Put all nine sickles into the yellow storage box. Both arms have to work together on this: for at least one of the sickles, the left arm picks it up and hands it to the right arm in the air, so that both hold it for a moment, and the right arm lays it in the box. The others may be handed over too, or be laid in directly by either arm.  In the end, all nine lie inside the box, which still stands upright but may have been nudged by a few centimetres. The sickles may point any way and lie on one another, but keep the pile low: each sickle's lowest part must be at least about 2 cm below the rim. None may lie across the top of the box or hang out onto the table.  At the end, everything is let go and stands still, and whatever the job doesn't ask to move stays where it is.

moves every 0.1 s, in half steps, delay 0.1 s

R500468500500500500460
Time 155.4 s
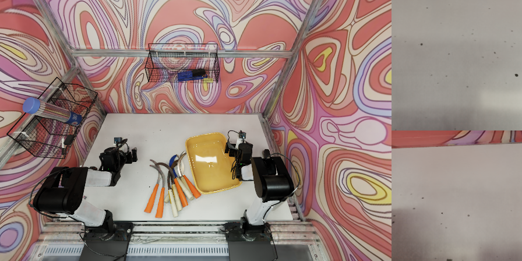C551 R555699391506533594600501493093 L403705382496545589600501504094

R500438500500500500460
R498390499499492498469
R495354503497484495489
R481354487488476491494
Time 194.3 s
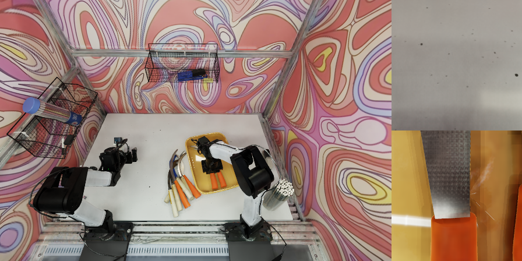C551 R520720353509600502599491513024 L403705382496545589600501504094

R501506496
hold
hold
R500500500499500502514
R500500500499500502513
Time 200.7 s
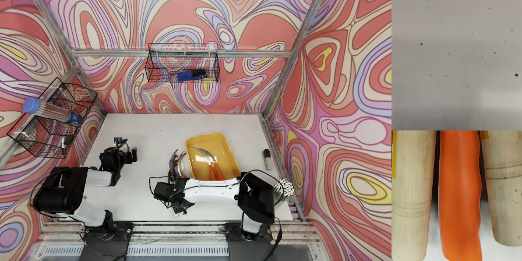C551 R485707309503598519588489545030 L403705382496545589600501504094

R501528504
R505528505
R507530504
R509530504
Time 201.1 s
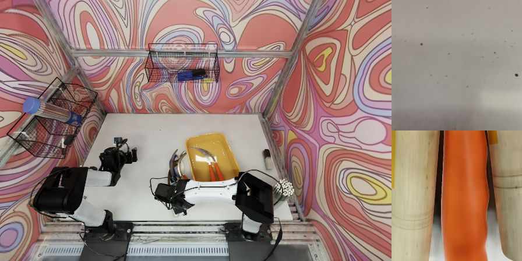C551 R485710310501598520589490545030 L403705382496545589600501504094

R510528503
R510522503
R510514503
R510510503
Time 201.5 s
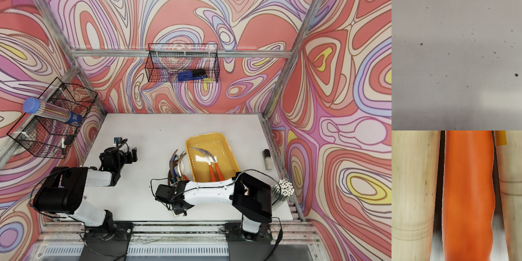C551 R484713310501598520589490545030 L403705382496545589600501504094

R512510503
R510508501
R506504502
hold
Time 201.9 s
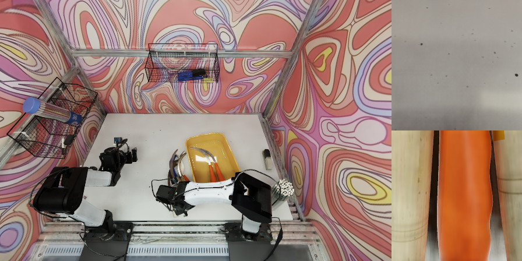C551 R485714310501598520589490545030 L403705382496545589600501504094

hold
hold
R503506503
R505510505
R502518507
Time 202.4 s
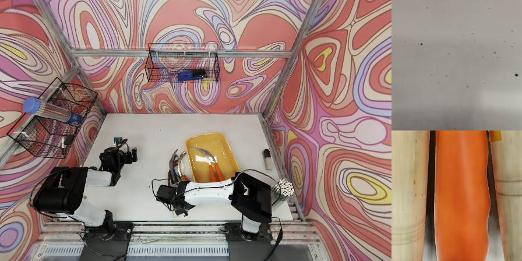C551 R486714310501598520589490545030 L403705382496545589600501504094

R500522506
R497520505
R497520503
R495518505
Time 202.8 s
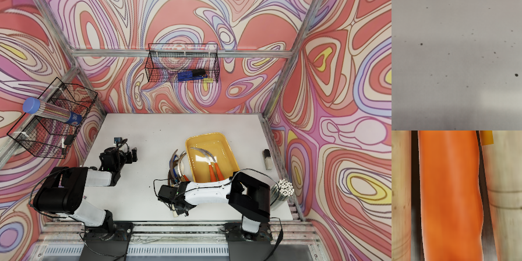C551 R486717311502598520589490544030 L403705382496545589600501504094

R497520503
R497520503
R497520503
R497516503
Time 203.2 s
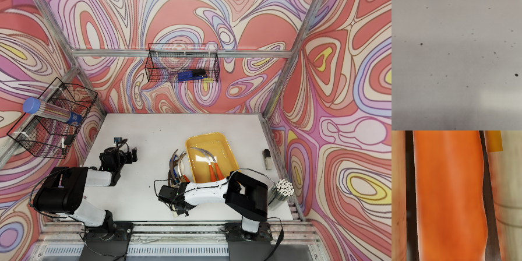C551 R486720311502598520589490544030 L403705382496545589600501504094

R497512503
R497508503
R496504501
R496504501
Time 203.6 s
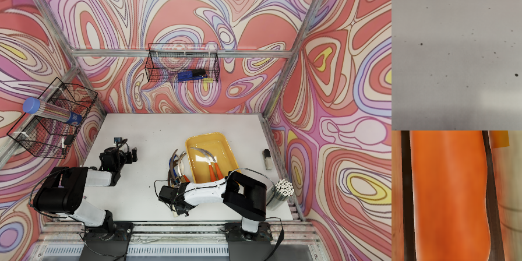C551 R486721312502598520589490544030 L403705382496545589600501504094

R496504501
hold
hold
hold
hold
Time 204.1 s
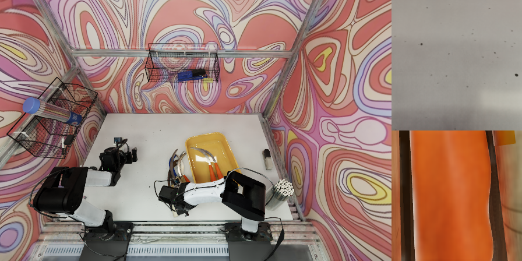C551 R486722312502598520589489545030 L403705382496545589600501504094

hold
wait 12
R498498499499500502470
R498498499499500502470
R498498499500500500472
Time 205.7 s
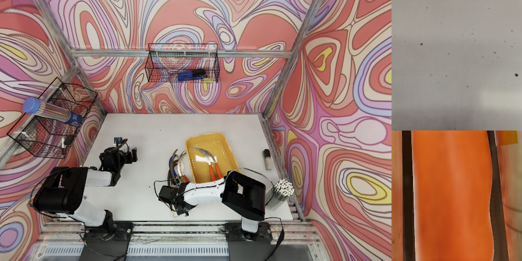C551 R486722312501598520589490545029 L403705382496545589600501504094

R502498499500500500472
R502498499500500500472
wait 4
R502484499
R502468499
R504442499
R502416501
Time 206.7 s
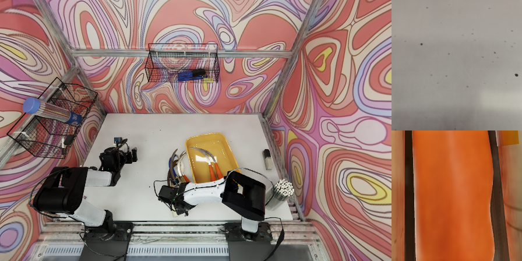C551 R486721312501598520589490545029 L403705382496545589600501504094

R504386501500500500490
R513372499
R521408497500500492490
R531450494499500489490
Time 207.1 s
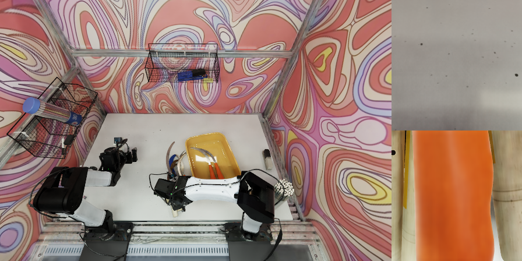C551 R482705313496598521589494545029 L403705382496545589600501504094

R537486493498500485490
R530496496499500487490
R519494499500500492490
R515494500
